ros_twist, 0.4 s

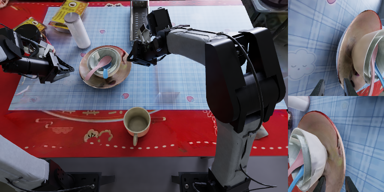R 443 33 71, 23 66 -71, 16 -75 -64, 30. L 389 275 72, 37 -53 -76, 25 -73 63, 29. Camera 36 -18 578, 44 1 -90, 0 -100 -1

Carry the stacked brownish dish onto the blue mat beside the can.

right_twist: {linear: {x: -0.065, y: -0.027, z: 0.105}, angular: {x: -0.01, y: 0.03, z: 0.00}}
right_gripper: {position: 0.030}
left_twist: {linear: {x: -0.079, y: 0.024, z: 0.093}, angular: {x: -0.01, y: 0.06, z: 0.00}}
left_gripper: {position: 0.030}
